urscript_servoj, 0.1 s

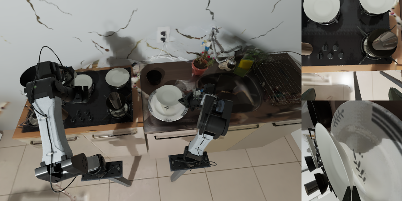R joints -25 98 47 -19 -52 30, 343 -243 67, 52 63 -58, -43 -39 -81, 3. L joints 12 76 98 -84 6 11, 271 267 314, 48 -2 -88, -3 -100 1, 92. Camera -150 -34 902, 53 -3 -85, -10 -99 -3
servoj([-0.4347, 1.7062, 0.8192, -0.3373, -0.9075, 0.5153]) # right
rq_move(246) # right
servoj([0.2041, 1.3304, 1.7128, -1.4723, 0.1121, 0.2005]) # left
rq_move(0) # left

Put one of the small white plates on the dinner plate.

servoj([-0.4496, 1.7446, 0.7007, -0.2347, -0.9442, 0.4170]) # right
rq_move(255) # right
